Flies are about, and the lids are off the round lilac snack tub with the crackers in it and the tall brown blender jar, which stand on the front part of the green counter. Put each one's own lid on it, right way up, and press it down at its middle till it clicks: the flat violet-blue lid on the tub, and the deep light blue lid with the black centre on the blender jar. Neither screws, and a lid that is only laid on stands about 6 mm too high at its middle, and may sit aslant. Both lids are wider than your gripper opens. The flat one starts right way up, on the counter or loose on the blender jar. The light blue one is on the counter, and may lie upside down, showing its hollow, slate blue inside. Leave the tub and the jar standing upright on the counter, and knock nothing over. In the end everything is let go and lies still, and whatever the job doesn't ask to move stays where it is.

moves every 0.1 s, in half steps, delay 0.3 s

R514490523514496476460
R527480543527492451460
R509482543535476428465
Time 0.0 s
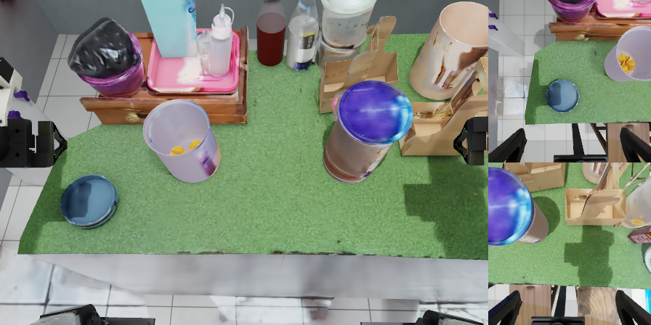C564 R588625318501590545600499498093 L413625321502589546600500497093

R487478533539464413486
R458474522542454405492
R442468522548452402500
R424470520550454404500
R412472519553456408500
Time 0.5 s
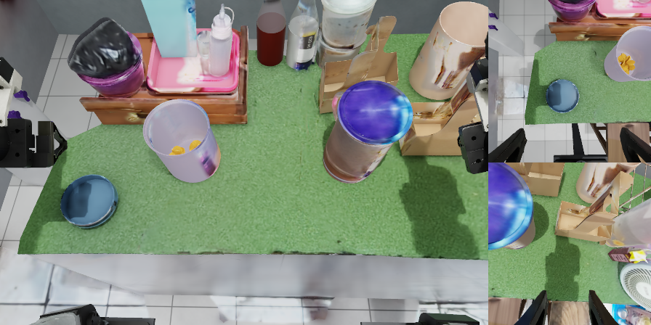C564 R584629322519581556594469514041 L413625321502589546600500497093

R405476514554462418500
R407476510555466426500
R424482502547472435500
R439488496540476442500
R465494492527484449500
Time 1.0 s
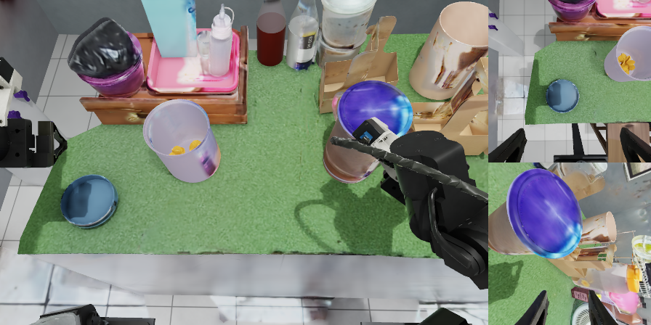C564 R561634322524551583550420534041 L413625321502589546600500497093

R481502490515488454500
R495490494511496471500
R502484498508500485500
R504478500510502495500
R504482500508502499500
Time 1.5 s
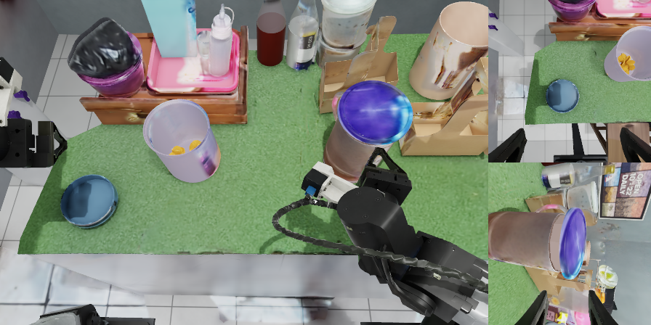C564 R550640320521531593511405529041 L413625321502589546600500497093

R504484498506502499500
R504486498506502501500
R504488498
R502492498
hold
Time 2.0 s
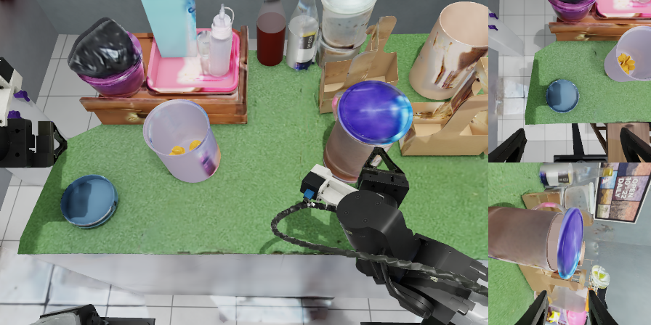C564 R550639320522528594506404527041 L413625321502589546600500497093

hold
hold
hold
hold
hold
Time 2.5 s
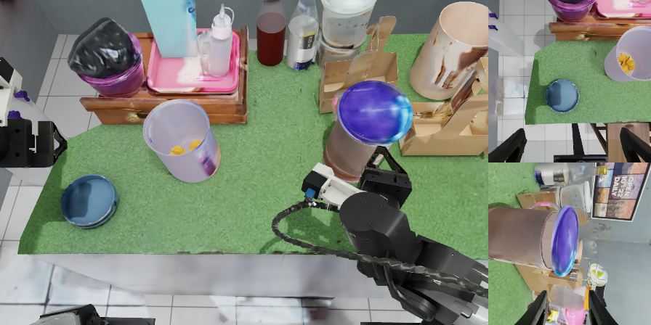C564 R550638320522525594507403525041 L413625321502589546600500497093

R494506521505498508500
R490510541510494515500
R495526549505494510500
R499536548500496502500
R494524541500494498500
R494512535500492500500
R498500534500494500500
R502498536
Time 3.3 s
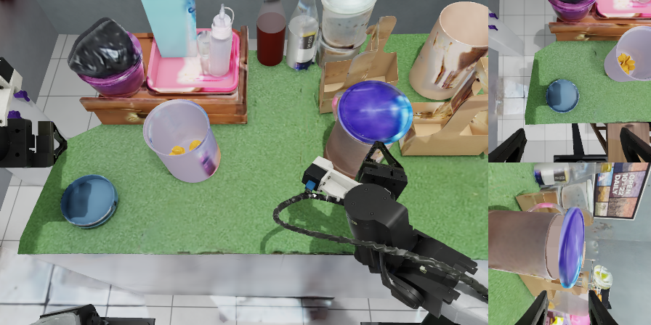C564 R551643325523525594509403523041 L413625321502589546600500497093

R504502534498496498500
R503500530498496498500
R499494524
R496492519
R493490515500496502495
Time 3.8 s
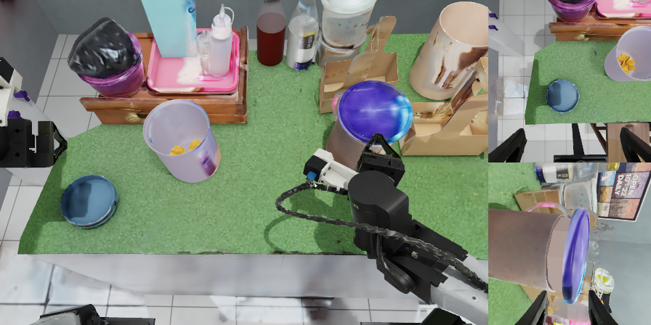C564 R553646330523526594507403525041 L413625321502589546600500497093

R495488513500498502495
R495490513500498502492
R495488513500498502492
R495488511502498502492
R497490506502498502492
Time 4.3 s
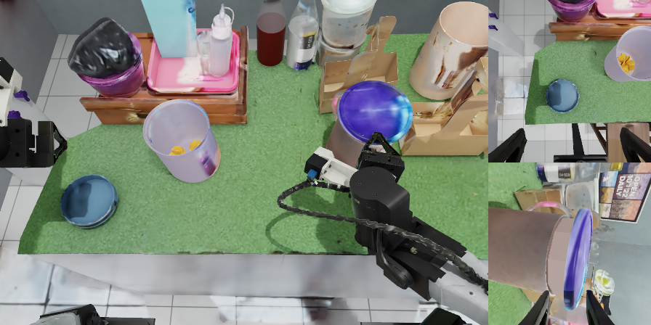C564 R553646332523526594505404526035 L413625321502589546600500497093

R498496502500500502492
R500498502500500502492
R500498500500500502492
R502502500500500500492
R500502500500500500493
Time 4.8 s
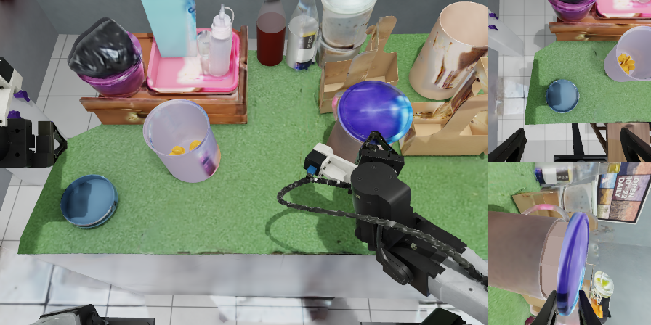C564 R553645333522526594506403525021 L413625321502589546600500497093

R502502500500502500494
R502502498500502500495
R502502500500502500495
R502502500500500500495
R502502498500502500495
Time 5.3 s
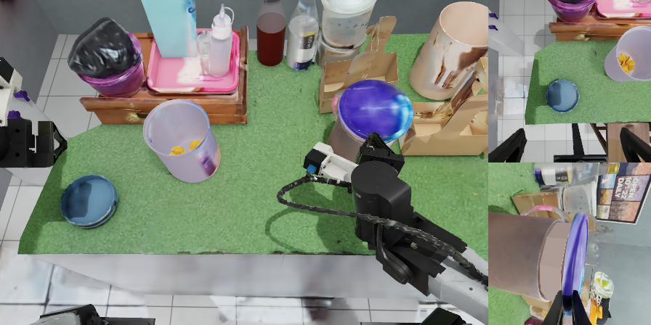C564 R552645333521526594506403525010 L413625321502589546600500497093

R502504498500500500506
R502504498
R502504498
R502504498
R502504498
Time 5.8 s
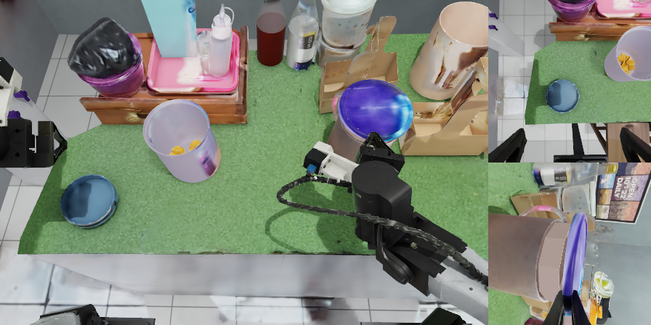C564 R552644333521526594507403525009 L413625321502589546600500497093

R502504498
R502504498
R502504498
R500504498
R502504498
R502504498
R500504498
R500504498
R500504500
R492468503514498503500
R483432506531498505500
R456422507534488502500
R432418505532478501500
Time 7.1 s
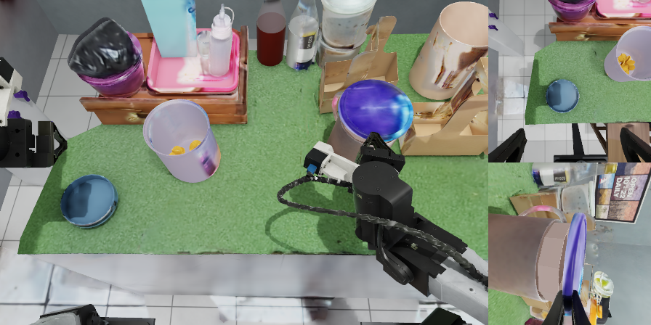C564 R553644333521525594507403524009 L413625321502589546600500497093

R396426507528466501500
R374430509524458503500
R352430511523452506500
R344416512525448511500
R340414511528448515500
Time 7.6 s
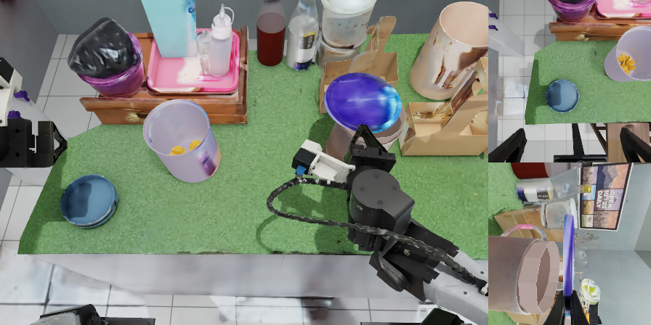C564 R543637333512513598504401513007 L413625321502589546600500497093

R340424509528446517500
R340442505528446515500
R339452503528446515500
R341462498526446515500
R341466498526446515500
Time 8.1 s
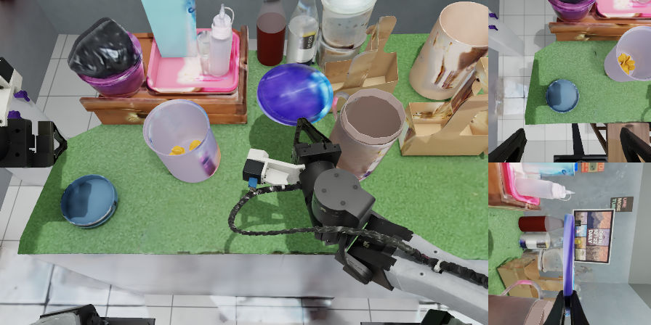C564 R517634336482507598502400507007 L413625321502589546600500497093

R347478498526448513500
R349492498523450512500
R361504496519454510500
R371510497517458508500
R395500497515468508500
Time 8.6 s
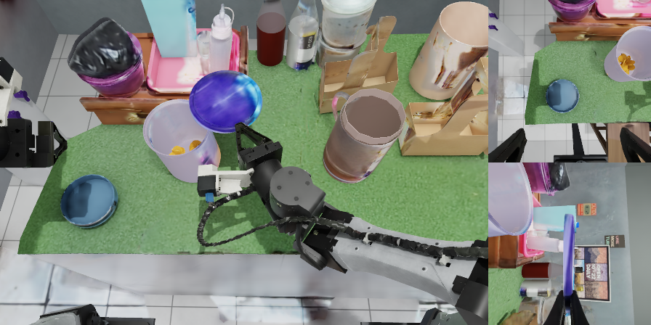C564 R490640337455502589501400503007 L413625321502589546600500497093

R415492499515476508500
R441476496515482510500
R459464494513488511500
R471458493513490511500
R475456495513492511500
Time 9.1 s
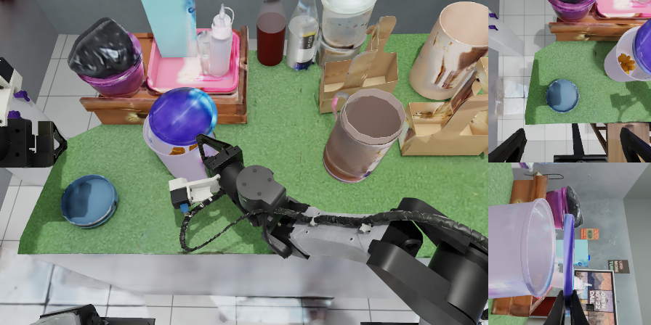C564 R472652339439503579498400503007 L413625321502589546600500497093

R475458495513492511500
R477458494511494511500
R479466494511494509500
R487482495507496505500
R494498499
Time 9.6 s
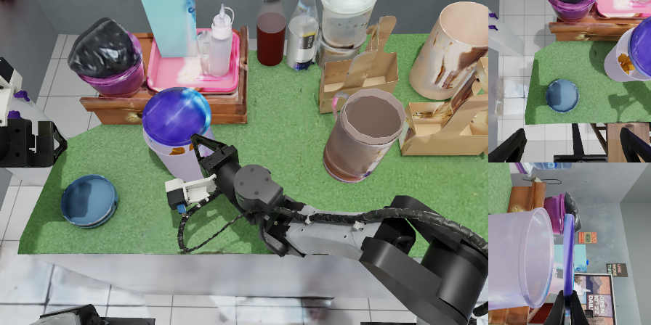C564 R470650339437500578500400501007 L413625321502589546600500497093

R498506500
R500504502
hold
hold
hold
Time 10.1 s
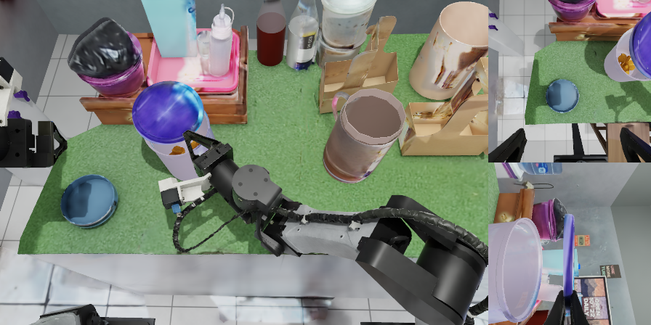C564 R468647338435495576504400497007 L413625321502589546600500497093

R502524502491500491500
R502544504482500484500
R503554506480500482500
R505550506478502482500
R507536507483502488500
R507526507485502492500
R509514505489502495514 L498498502502500502500
R509506505492502497510 L495496507
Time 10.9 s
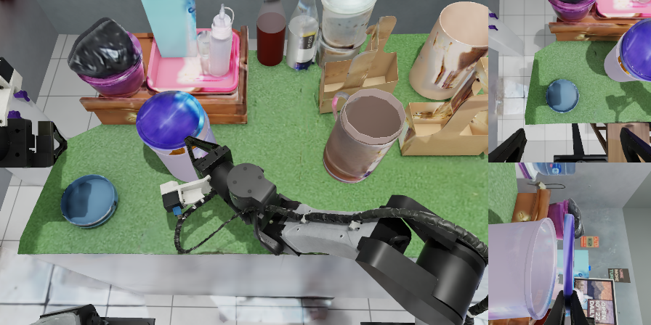C564 R467653338435505576496400503007 L413625321502589546600500497093

R509496505494502501505 L508502517502502504460
R509490505 L519506528502504504460
R519486492498504502500 L547520543500508502460
R530484481 L564532554496510500460
R548484463 L583546562490514499460
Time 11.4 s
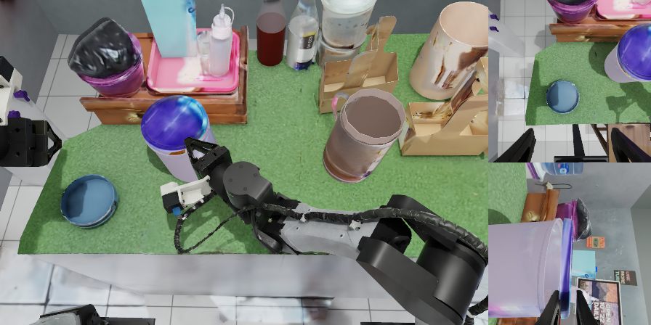C564 R467655338435510576493400507018 L413624322502588547600500496065

R559486448 L591552567488514499473
R554488444498502502500 L593554567488514499491
R549492449496502502500 L595550564488512501500
R535494468 L593542565492512501500
R526496483 L595538566492514503500
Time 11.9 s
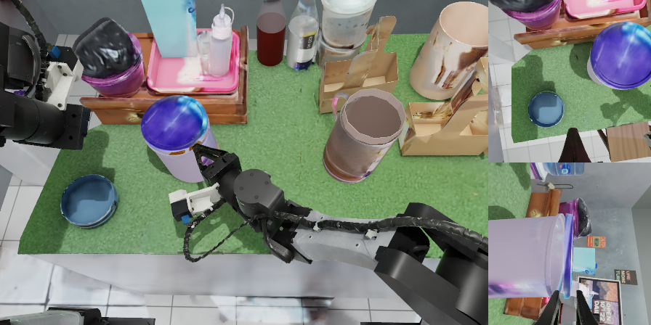C564 R472654333435511575492401508018 L430632332508591540598499482000

R519498494 L589536563492514503500
R518500496 L583534560494512505500
R517500494 L565526547496510504500
R517502494 L548520535498506502500
R516500496 L524508522
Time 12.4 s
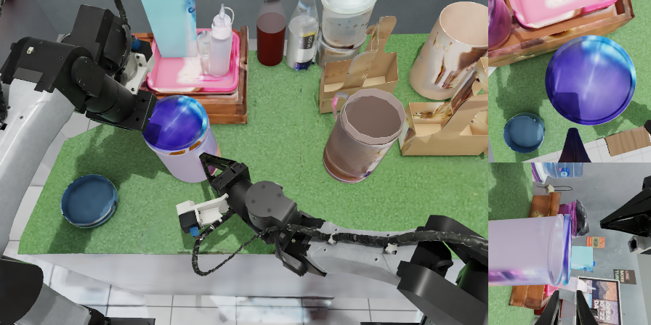C564 R475653329434511575493401508018 L450643344512594531595499469000

R510500497 L509502511
R504502500 L503498506
R502506500 L502498504
R500506500
R500506500
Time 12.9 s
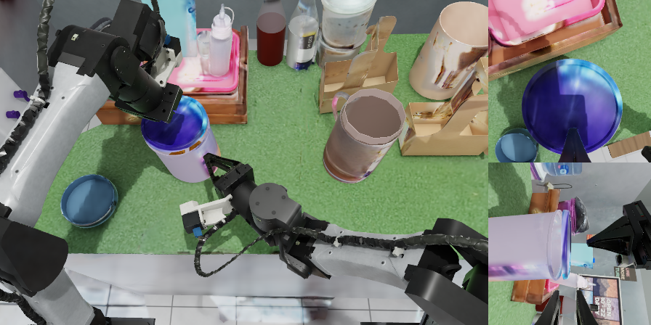C564 R477653328436510576494401509018 L458646349512595529593499464000

R500506500 L500504498
R500504500 L498504498
hold
hold
hold
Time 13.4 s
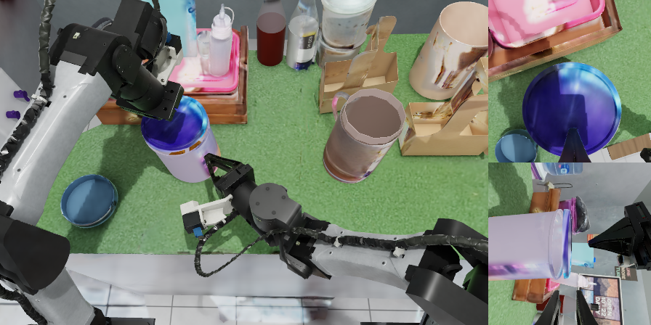C564 R477653328436511576494401509018 L458646350512595530594499465000

hold
hold
hold
L500514498488500505500
L497528494479500508500
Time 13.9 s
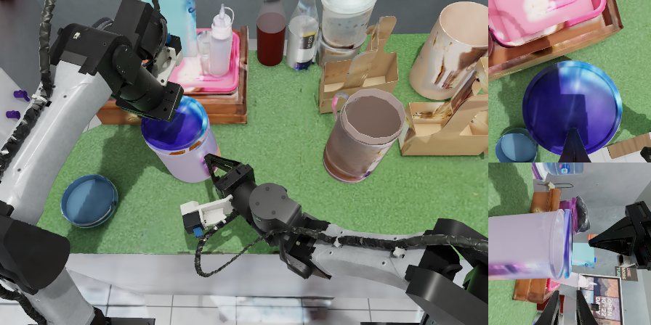C564 R477653328436511576493401509018 L458646350512595529594499465000

L500538504479500508500
L501544506481500508500
L498536498485500506500
L495528492488500505500
L492520485488502505500
L492518483488502505500
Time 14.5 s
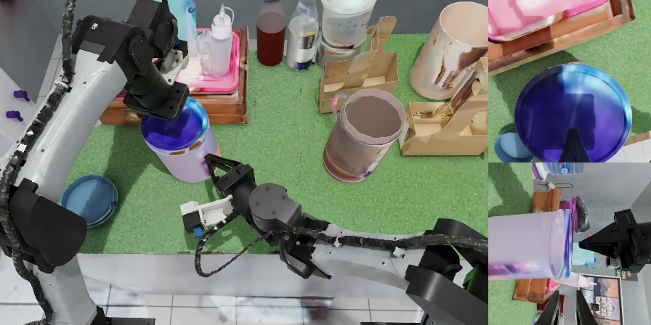C564 R477653328436511576493401509018 L459652352508598520594499465000

L484568457465502514500
L473616432442500522500
L475606438448500520500
L476602440450502519500
L500500500500500500500
